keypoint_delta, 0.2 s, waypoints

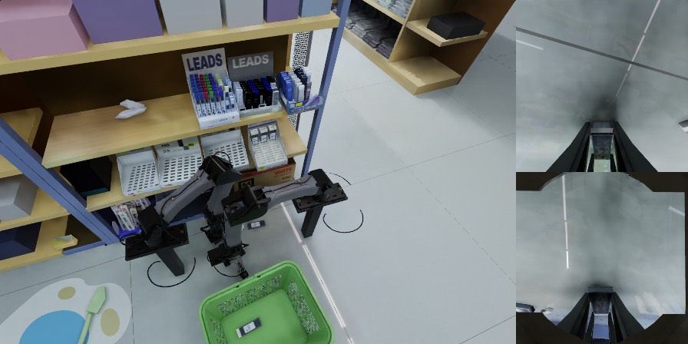R -124 1175 430, -13 97 22, -82 2 -57, 32. L -179 1175 508, 5 100 -5, 82 -1 57, 31. Camera 1191, 0 79 62, 100 0 0

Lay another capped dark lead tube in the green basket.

R516516508489500484541501521 L511496488500496459550497496
